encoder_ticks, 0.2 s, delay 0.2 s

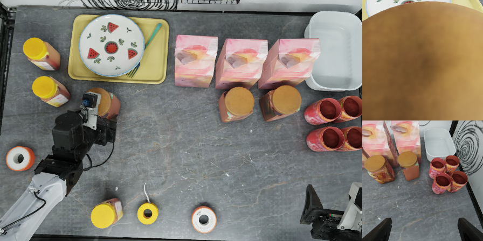R joints -5 36 49 -51 0 0, 222 -327 245, 78 -8 -62, -10 -99 -1, 89. L joints -9 100 45 9 3 3, 415 229 48, 69 -15 -71, -21 -98 0, 88. Camera 277 3 865, 15 -1 -99, 2 -100 1
1986,2453,2608,1462,2052,2051,89,1944,3181,2556,2151,2082,2082,88

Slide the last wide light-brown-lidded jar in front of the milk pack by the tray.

1986,2453,2608,1462,2052,2051,90,1943,3187,2562,2174,2084,2078,79
